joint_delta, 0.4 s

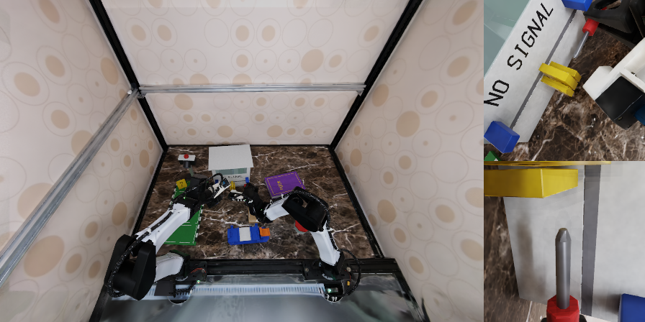R joints 51 125 57 42 41 -70, 399 16 48, 93 12 -34, 34 0 94, 15. L joints -17 71 38 -12 14 40, 312 164 128, 59 -44 -68, -78 -53 -34, 45. Camera -130 60 887, 64 -1 -76, -1 -100 0

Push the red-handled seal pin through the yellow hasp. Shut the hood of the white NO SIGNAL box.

R506521519489509497494 L514585668257565715501
